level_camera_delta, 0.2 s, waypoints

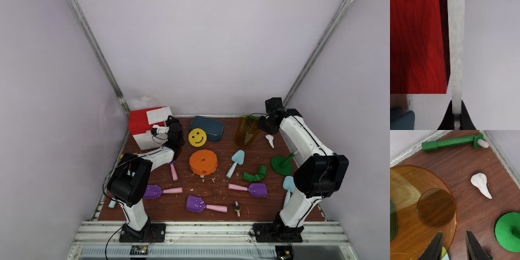R 392 609 517, 21 87 45, 86 6 -51, 27. L -145 561 559, -34 2 94, 1 -100 2, 7. Camera 800, -1 77 64, 100 1 0

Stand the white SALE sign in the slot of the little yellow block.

R500500500500500500499 L486455510484490509493
